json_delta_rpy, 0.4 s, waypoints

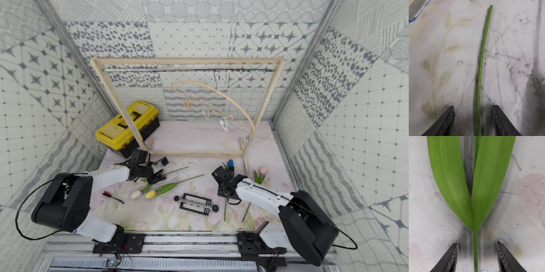R 216 -180 14, 27 -5 -96, -19 -98 0, 47. L 311 173 15, 28 -49 -83, -88 -48 -1, 48. Camera -40 -58 794, 63 0 -78, 0 -100 0

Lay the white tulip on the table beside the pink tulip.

{"right": {"position": {"x": 1.2, "y": 1.5, "z": -5.9}, "rotation": {"roll": 0.2, "pitch": 0.0, "yaw": 0.0}, "grip": 0.00}, "left": {"position": {"x": -6.8, "y": 3.5, "z": -12.5}, "rotation": {"roll": 1.8, "pitch": 1.9, "yaw": 0.0}, "grip": 0.00}}
